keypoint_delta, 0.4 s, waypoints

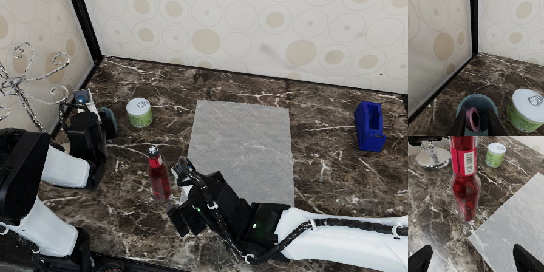R -32 619 306, -51 58 64, 76 -6 65, 95. L -296 624 553, -25 23 94, 97 1 26, 27. Camera 754, 0 80 61, 100 -1 0

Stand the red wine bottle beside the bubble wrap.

R479482512485474509496482511 L500501500496499499504499501
